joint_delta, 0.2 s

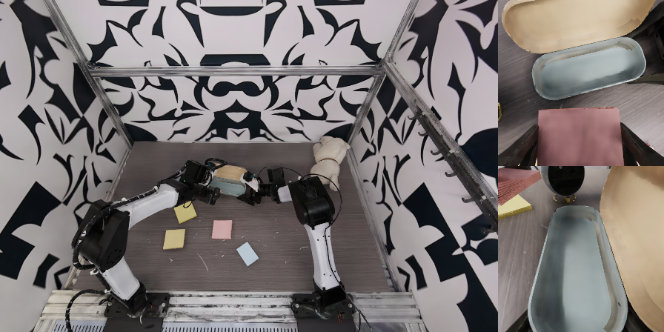R joints 16 135 74 20 -53 -34, 449 -27 12, 21 90 -39, 97 -23 0, 74. L joints -28 101 66 -20 0 -2, 395 101 89, 50 -25 -83, -43 -90 2, 75. Camera -118 -66 901, 62 1 -78, 1 -100 0

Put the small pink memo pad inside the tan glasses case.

R500500500500500500460 L483590612471443433459
